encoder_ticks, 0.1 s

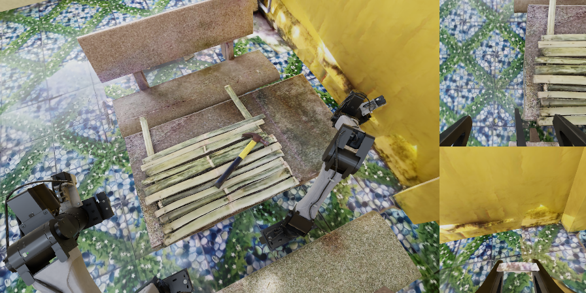R joints -53 129 91 12 35 26, 281 -803 112, -4 -92 -38, -98 11 -17, 33. L joints 13 76 98 -83 7 11, 276 306 304, 49 0 -87, 1 -100 1, 92. Camera 17 31 927, 41 -18 -89, -41 -91 0
1441,3517,3084,2180,2450,2347,33,2200,2912,3167,1103,2133,2170,92

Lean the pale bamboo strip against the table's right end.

1472,3529,3060,2283,2502,2238,0,2200,2912,3167,1103,2133,2170,92
